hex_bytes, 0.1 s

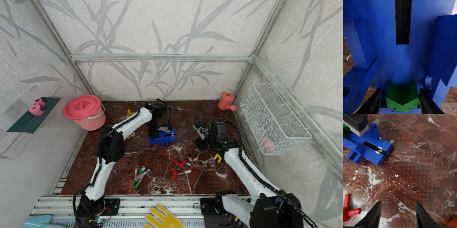R 151 670 363, -39 74 55, 81 0 58, 50. L -111 738 434, -5 100 0, 13 1 -99, 49. Camera 797, 0 77 64, 100 0 0

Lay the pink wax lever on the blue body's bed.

8008008008008008007A27ED7DE72C81A8217E17ED
